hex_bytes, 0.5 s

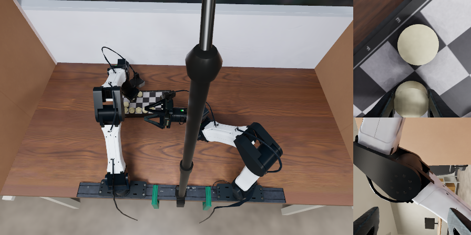R -104 679 421, -99 -13 -3, -13 99 -10, 57. L -233 935 681, 10 98 14, 78 1 -63, 29. Camera 996, 0 86 51, 100 -1 0

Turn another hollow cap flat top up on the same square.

8008008008008008005FC81F7FA78C8348407F28B4
